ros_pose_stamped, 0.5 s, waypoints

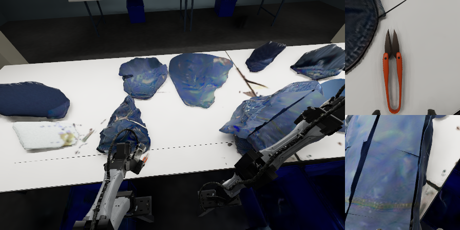R 189 -592 353, 44 -58 -68, -80 -60 0, 46. L 200 178 63, 37 -28 -89, -54 -84 4, 41. Camera -123 9 882, 62 -4 -78, -9 -100 -2
right_pose: {position: {x: 0.1887, y: -0.5916, z: 0.3528}, orientation: {x: 0.821, y: -0.409, z: 0.355, w: 0.177}}
right_gripper: {position: 0.0462}
left_pose: {position: {x: 0.2000, y: 0.1782, z: 0.0635}, orientation: {x: 0.933, y: -0.270, z: 0.221, w: 0.085}}
left_gripper: {position: 0.0407}

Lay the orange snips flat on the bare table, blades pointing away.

right_pose: {position: {x: 0.1886, y: -0.5917, z: 0.3527}, orientation: {x: 0.821, y: -0.410, z: 0.355, w: 0.177}}
right_gripper: {position: 0.0469}
left_pose: {position: {x: 0.2381, y: 0.1663, z: 0.0235}, orientation: {x: 0.934, y: -0.254, z: 0.241, w: 0.066}}
left_gripper: {position: 0.0396}
